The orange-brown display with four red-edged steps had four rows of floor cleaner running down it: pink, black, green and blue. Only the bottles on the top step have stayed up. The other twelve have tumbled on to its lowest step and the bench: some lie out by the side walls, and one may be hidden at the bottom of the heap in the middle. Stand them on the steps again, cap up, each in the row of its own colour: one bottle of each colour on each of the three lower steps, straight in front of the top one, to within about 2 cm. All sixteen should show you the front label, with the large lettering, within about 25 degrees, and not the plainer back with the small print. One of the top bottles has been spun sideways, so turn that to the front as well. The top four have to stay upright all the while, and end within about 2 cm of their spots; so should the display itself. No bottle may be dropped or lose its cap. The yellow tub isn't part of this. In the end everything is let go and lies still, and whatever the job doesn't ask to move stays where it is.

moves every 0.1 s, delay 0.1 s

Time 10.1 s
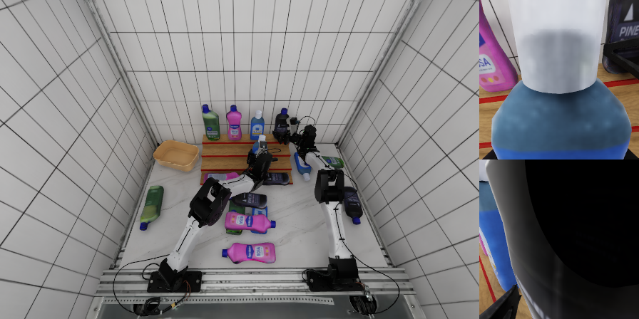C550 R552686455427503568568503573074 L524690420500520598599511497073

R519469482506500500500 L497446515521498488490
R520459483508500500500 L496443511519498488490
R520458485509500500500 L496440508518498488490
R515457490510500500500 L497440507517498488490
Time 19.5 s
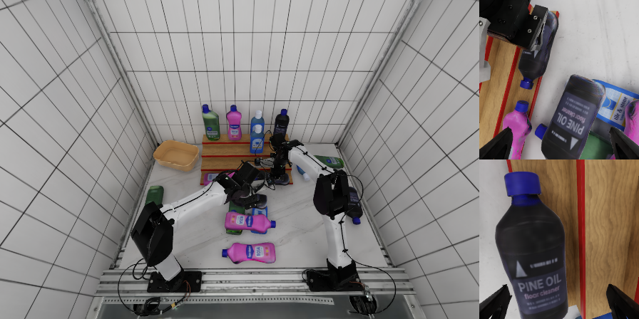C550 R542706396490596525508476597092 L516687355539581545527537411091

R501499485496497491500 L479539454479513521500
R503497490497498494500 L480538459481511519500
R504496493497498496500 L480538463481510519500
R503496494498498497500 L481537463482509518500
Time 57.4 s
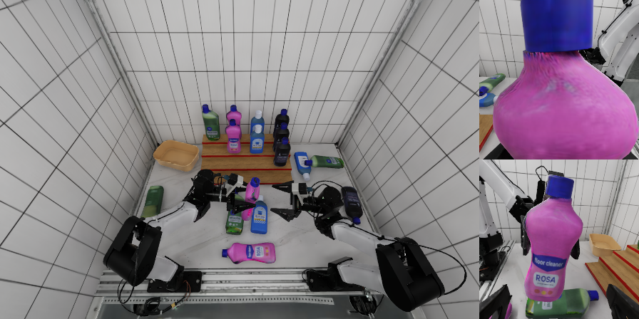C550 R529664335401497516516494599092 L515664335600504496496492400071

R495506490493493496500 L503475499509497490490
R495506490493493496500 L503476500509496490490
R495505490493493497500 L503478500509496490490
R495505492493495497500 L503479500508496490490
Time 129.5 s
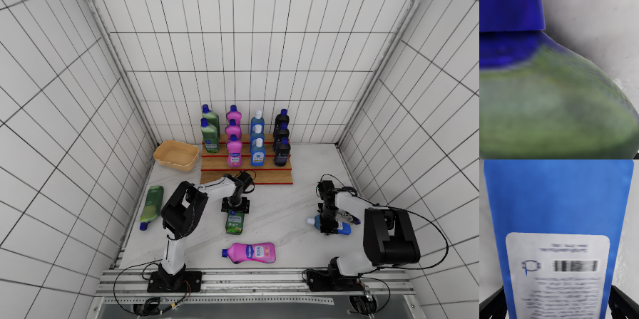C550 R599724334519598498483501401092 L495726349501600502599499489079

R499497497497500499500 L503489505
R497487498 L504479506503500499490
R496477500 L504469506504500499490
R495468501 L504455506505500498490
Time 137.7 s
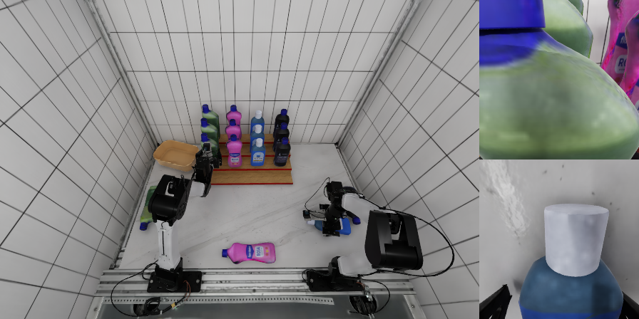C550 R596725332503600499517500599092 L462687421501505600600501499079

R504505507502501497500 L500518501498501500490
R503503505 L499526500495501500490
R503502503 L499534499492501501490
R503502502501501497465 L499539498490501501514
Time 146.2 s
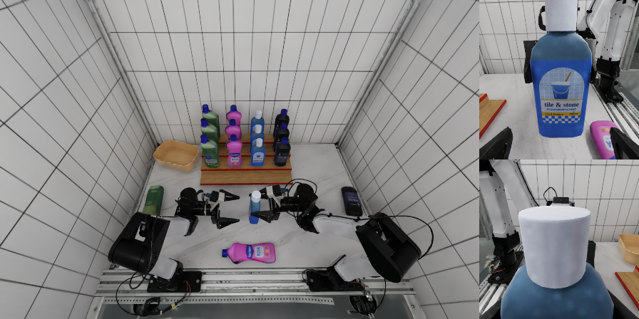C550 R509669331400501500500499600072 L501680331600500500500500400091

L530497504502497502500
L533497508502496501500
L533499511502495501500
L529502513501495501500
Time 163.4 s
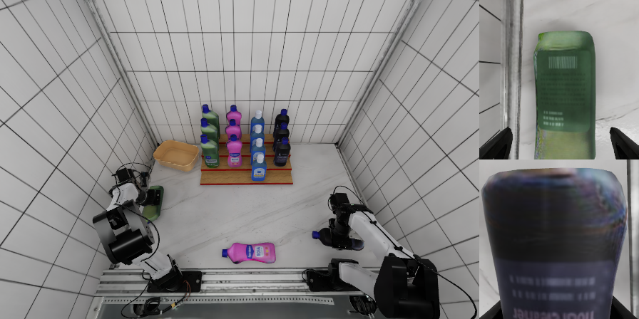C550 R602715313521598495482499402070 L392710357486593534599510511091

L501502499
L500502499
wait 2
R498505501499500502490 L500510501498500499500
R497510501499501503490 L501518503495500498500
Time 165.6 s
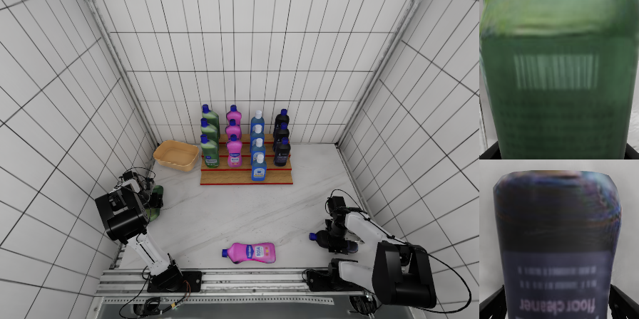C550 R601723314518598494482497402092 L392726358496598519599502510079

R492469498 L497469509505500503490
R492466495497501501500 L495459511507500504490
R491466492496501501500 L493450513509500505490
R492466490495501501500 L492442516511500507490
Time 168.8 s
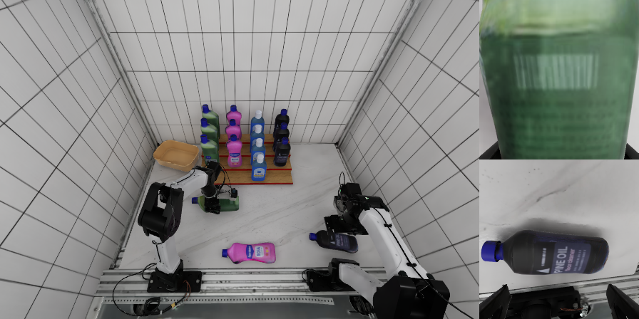C550 R600700317514599502599486505092 L475719355518598500502500400079

R496508502497469504500 L524487503503511495490
R496509502497469505500 L521486502502509495490
R496509502496469505500 L520486501502509495490
R496510502496469505500 L520486501502509495490
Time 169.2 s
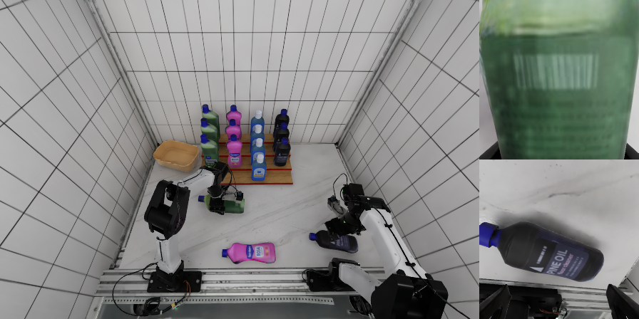C550 R600700317512599503594487533092 L480721355518598499492500400079

R495511501496469506500 L520486501502508495490
R495512501496469506500 L520486500501508495490
R495512500496469506500 L516485501501506495490
R495512500496468506500 L512484501501504495490
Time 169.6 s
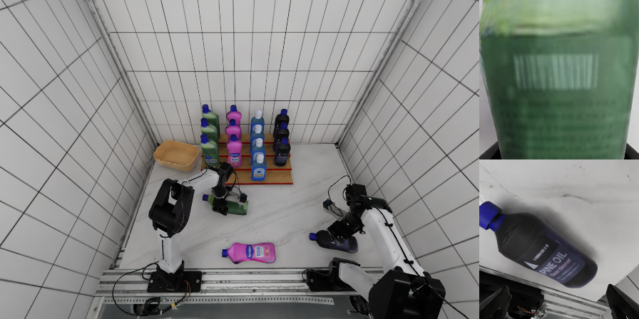C550 R601702317510599503581490558092 L484722355518598497484500401079

R495513499496468507500 L508483501502502495490
R494513498497468507500 L507483501502501495490
R494513498497468507500 L507483501502501495490
R493513497497468507500 L507483502502501496490
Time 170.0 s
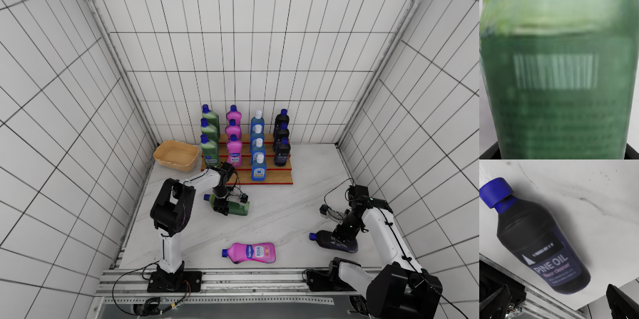C550 R602704316508600502564494577092 L484722354519598496483499401079

R493512497497469507500 L506485502502500496490
R493512495497470507500 L504487502502500497490
R493512495497473507500 L502490500
R492511494497475507500 L501494500
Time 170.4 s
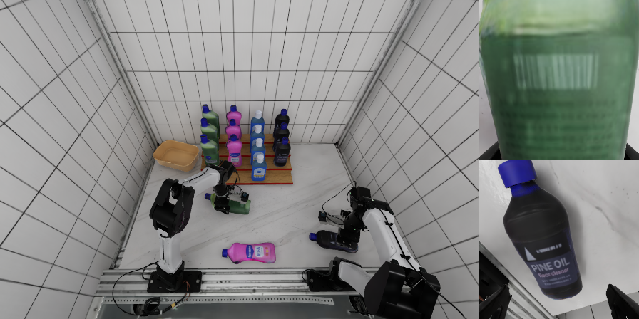C550 R603706315505600502537496593092 L486718355522598497482500402079

R492510495498479507500 L500497501
R492509495498482507500
R492508496498488506500
R491507497499493506500
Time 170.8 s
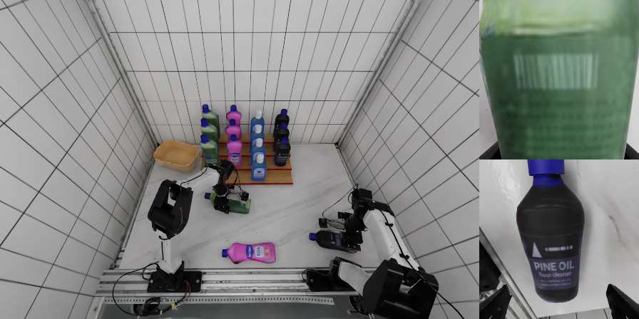C550 R603707314504600501520498598092 L486717355522597497482501402079

R491507498499496506500
R491506497499498506500
R491506498499499506500
R491505498499500506500
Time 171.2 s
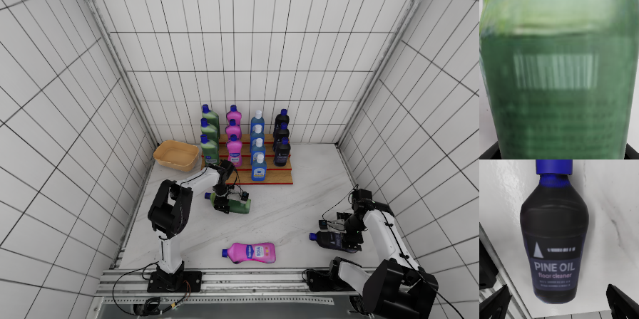C550 R603707314503600501517498599092 L486717355522597497482501402079

R493504498499500505500
R495503499499500503500
R497502499
R499501499
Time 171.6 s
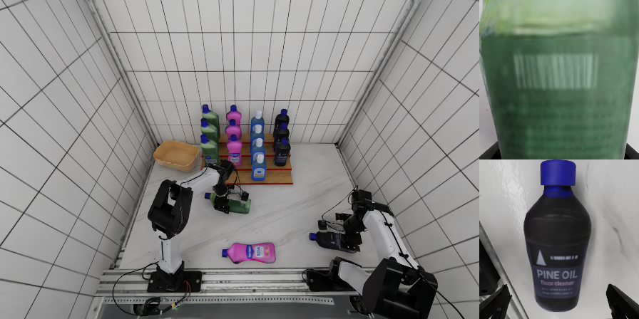C550 R601708314499600501517499599092 L486717355522597497482501402079

hold
hold
hold
R500509499 L499505501501499501490
R500517499500501501500 L498510501
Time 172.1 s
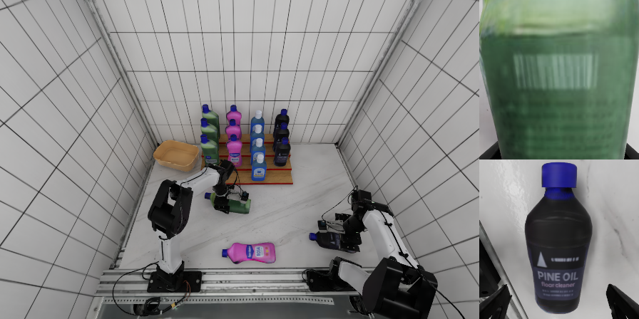C550 R601709314498600501517500599092 L486717355522597497482501402079

R501527500 L496519500501499502490
R502531503503501501500 L494527498500498504490
R503530506504500500500 L493530495499498504490
R503528509505500499500 L493530495498498504490
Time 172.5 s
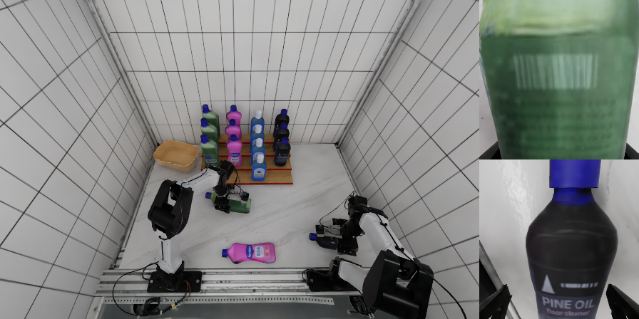C550 R600719311496600498518503598092 L486720356523597501483505402079

R503521510504500499500 L494527495497499504490
R503515510504500499500 L493525494496499505490
R503507510505500498500 L492524492496499506490
R503502508504500499500 L490523490495499506490
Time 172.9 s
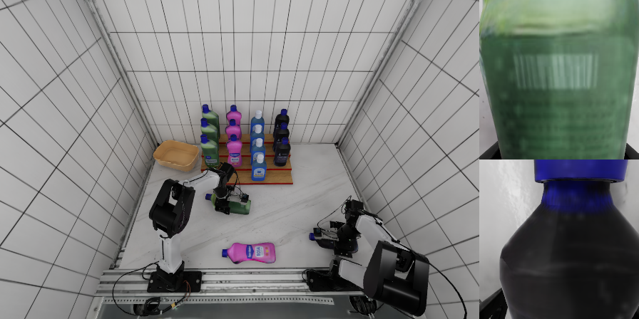C550 R600725312496600500518501598092 L486723356523597501483505402079

R502500505503500499464 L490522489495499506514
R501499504502500499464 L490522488494499506514
R501499503501500499481 L491521488494499506512
R501499501501500499487 L490522487494499506500
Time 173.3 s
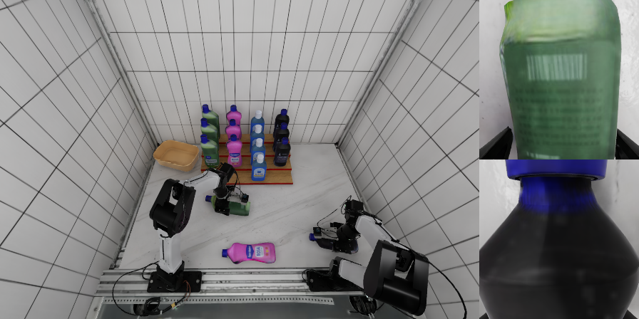C550 R601725313497600501517499598070 L486723357523597502483506402091

R502494502501500499487 L489517488494499506500
R502490503501500499487 L489512488494499506500
R502481504 L488501489494499505500
R502472506502500499490 L487491490495499505500
R503461508504500499490 L487479492496499504500
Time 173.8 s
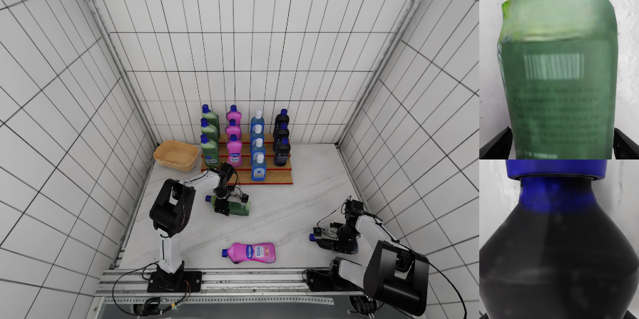C550 R600724313496600500517500598069 L486722356522598501483505402091

R504455508505500498490 L487471493497499504500
R498454509507503500490 L486470492496499504500
R492455510509506502490 L484473491495499504500
R486460518514510505490 L483478488493494504500
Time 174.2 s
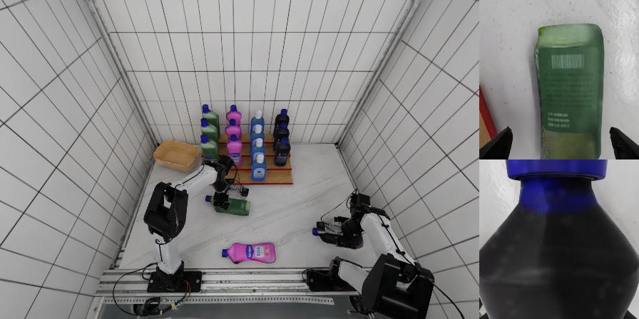C550 R601711316498600507519493598069 L486707359524597506484510402091

R481464526518513508490 L483482487491489504500
R478468533521515511490 L485490487490481503500
R477469539524517512490 L487497488489476502500
R476468544526517513490 L488504489488472502500
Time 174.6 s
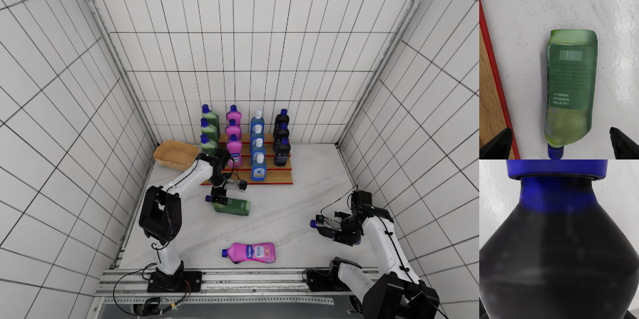C550 R595705320493598520531483594069 L484699358525597506495508400091

R476466550528517514490 L490507491488470502500
R476467552529517516490 L491509493488469502500
R475467553530517517490 L492510494489469502500
R474466555531516518490 L492511495489469501500
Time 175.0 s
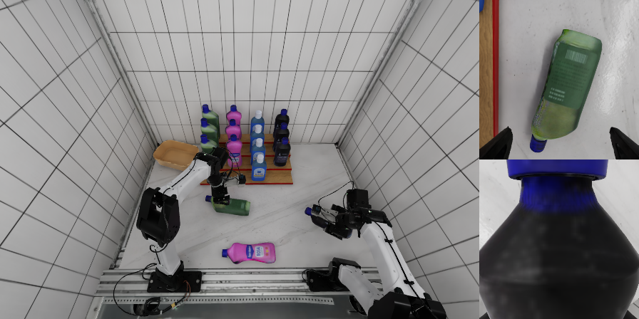C550 R589701328488592536545472585069 L484698357525597506518502402091

R474462559532516518490 L492512495490468501500
R475458563534516519490 L491513495490468501500
R475454566536516519490 L491516494489468502500
R484455556532513514490 L491517494490476503500
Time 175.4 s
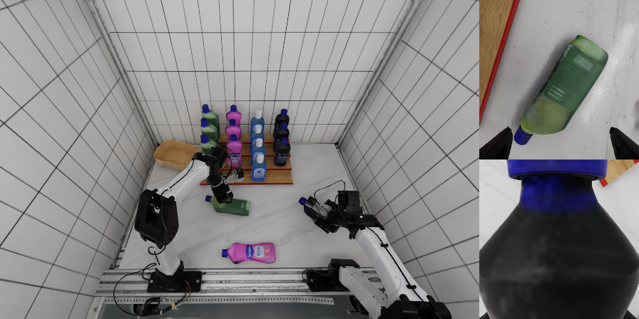C550 R580701338481582554561467572069 L484696357526596508548495412091

R485450558533514514490 L491519495490476503500
R484447561535515516490 L491519494490475502500
R486450554531512513490 L491519494492480503500
R485447556533513515490 L491518494492478503500
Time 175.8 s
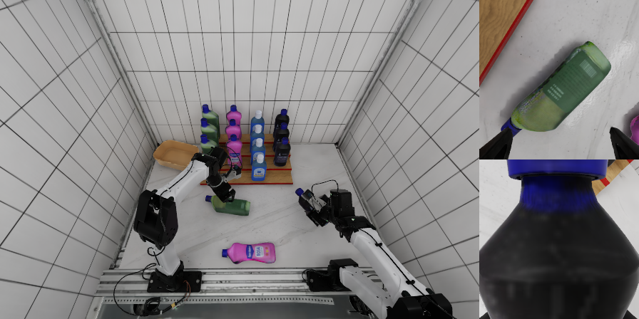C550 R576700346480574564570465562069 L484696357525596508562490422091

R491445549530511512490 L491517496493483503500
R486441554534512515490 L491518496492480503500
R489442546531509512490 L491519495493485504500
R485439551534511515490 L490519495493481503500
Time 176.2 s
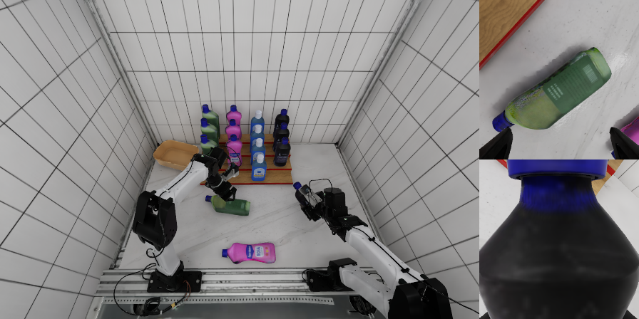C550 R573699353482566573579465551069 L484696357525596509575487435091

R489439544532509513490 L490519494493485504500
R485435550535511516490 L491518495493480503500
R489435543533510514490 L491518496494485504500
R491436538531508512490 L491518496495489504500
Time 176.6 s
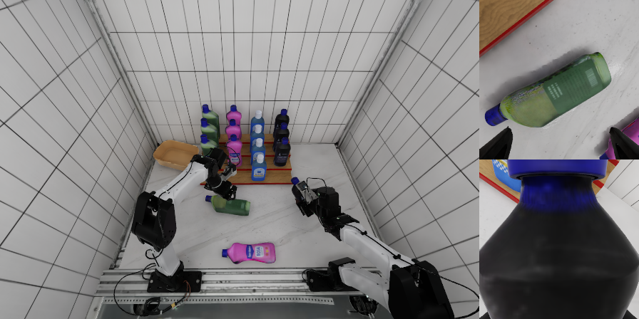C550 R569699360483558579583466543069 L483696357525596510583484447091

R489432541534510515490 L491519496494485504500
R491434538532509514490 L491519495494487505500
R485433544535511517490 L490519495493482505500
R490433537533509515490 L490519495494486505500
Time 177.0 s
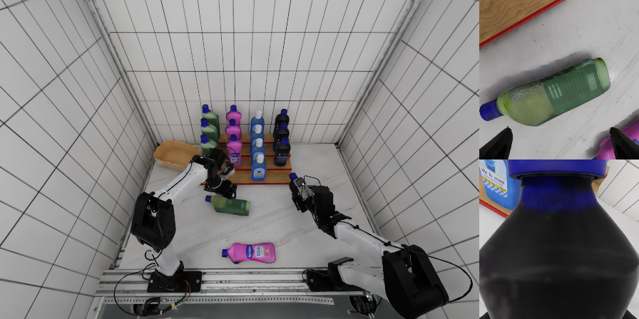C550 R567698364484552584587467536069 L484696357525596511588482457091

R493432532532508514490 L489519495495489505500
R498431526529507512490 L489519495496493506500
R492430533533510516490 L490519496495487506500
R491433531531508515490 L490519496495489506500
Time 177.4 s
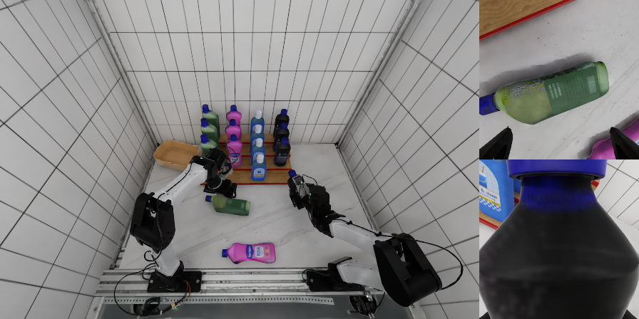C550 R565697368486546588589468531069 L483696357525596511591480464091

R485433537535511519490 L489520496494483505500
R490429532534510518490 L489520495494486506500
R493426529533509517490 L489520495495489506500
R498423523531507515490 L489519496496493506500
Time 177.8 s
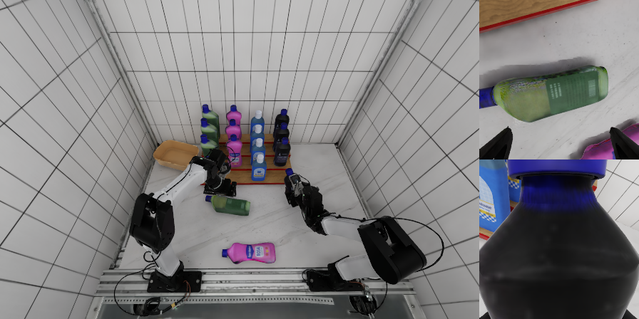C550 R562700372489541590592470525069 L483697357525596511594479475091

R499422521530506514490 L489519496497496507500
R498427519528505513490 L489519496497497507500
R492432527530508517490 L489520496495489506500
R486436535532510522490 L491518496494482504500
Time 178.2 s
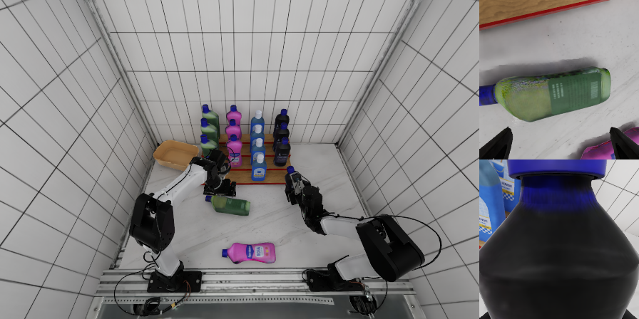C550 R562695374492534594594471519069 L482698357522597511596480480091

R482444537531509523490 L494513498494476502500
R485452531528508522490 L496510500495473501500
R491453523525507520490 L497508500495472501500
R493451521525507519490 L497508500495471500500
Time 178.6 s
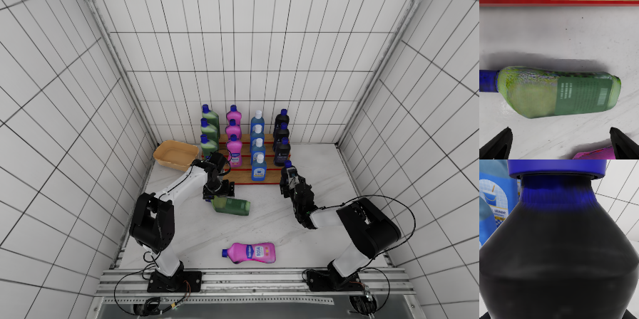C550 R558695382495524597597479510069 L481701356520597511598480500091

R493452519524506518490 L497507500496470500500
R492456518522505517490 L497508500496470500500
R493461516520503517490 L497509500496470500500
R493463515519503516490 L497509500496470500500
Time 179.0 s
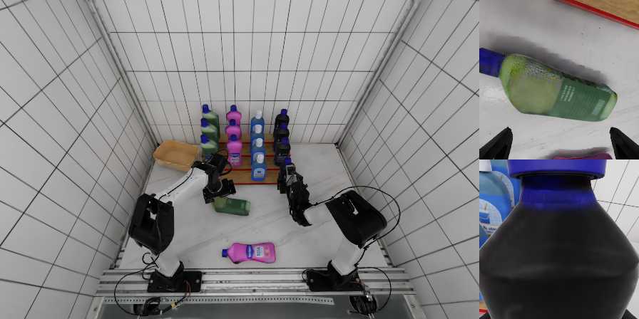C550 R555695387499517599599487504069 L481702356518598512593479531091

R495463511518502514490 L496510500495470500500
R496461508517502512490 L496510500496470500500
R497459505517501510490 L496511500496470501500
R497459505517501510490 L495512499496470501500
